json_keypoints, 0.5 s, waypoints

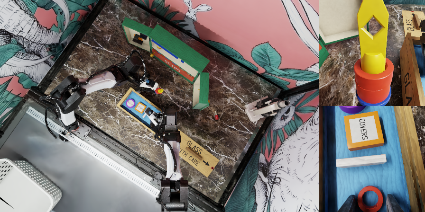R 255 -52 60, 10 58 -81, 98 -18 -1, 36. L 375 16 100, 8 -90 -43, -100 -9 0, 15. Camera 203 -116 1229, 10 7 -99, 53 -85 0
{"right": {"points": [242.5, -122.4, 157.2, 226.9, -47.4, 60.7, 282.2, -57.5, 60.3]}, "left": {"points": [365.4, 124.2, 150.9, 358.2, 14.5, 99.7, 392.8, 17.8, 99.6]}}

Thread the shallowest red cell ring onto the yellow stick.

{"right": {"points": [243.0, -123.1, 157.2, 234.8, -49.3, 60.6, 275.5, -56.9, 60.3]}, "left": {"points": [365.3, 124.3, 150.8, 365.5, 15.2, 99.7, 385.5, 17.1, 99.7]}}
